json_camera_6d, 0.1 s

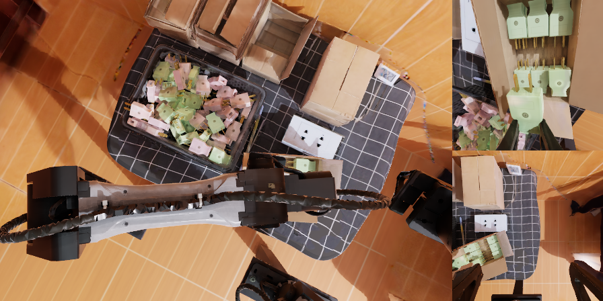R 298 62 473, 20 -31 93, 90 44 -4, 93. L 73 47 660, 10 -11 99, -16 98 13, 24. Camera 784, 0 -12 -99
{"right": {"position": [0.298, 0.062, 0.473], "rotation": [0.393, -0.842, -0.369, 0.898, 0.438, -0.044], "gripper": 0.093}, "left": {"position": [0.073, 0.047, 0.660], "rotation": [0.983, 0.167, -0.079, -0.156, 0.980, 0.127], "gripper": 0.024}}

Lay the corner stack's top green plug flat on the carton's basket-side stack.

{"right": {"position": [0.298, 0.062, 0.473], "rotation": [0.393, -0.842, -0.369, 0.898, 0.438, -0.044], "gripper": 0.093}, "left": {"position": [0.078, 0.043, 0.662], "rotation": [0.967, 0.239, -0.086, -0.223, 0.962, 0.157], "gripper": 0.012}}
